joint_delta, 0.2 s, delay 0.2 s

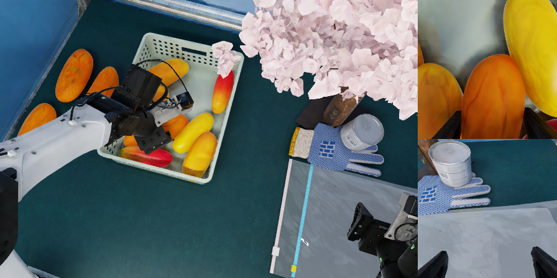R joints -1 86 26 24 -2 0, 371 -309 59, 81 1 -59, 1 -100 -1, 92. L joints -11 110 71 -29 3 35, 421 216 40, 36 -11 -93, -69 -70 -18, 69. Camera 161 6 762, 35 11 -93, 31 -95 0

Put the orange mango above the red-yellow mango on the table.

R500500500500500500501 L506484532411506499456
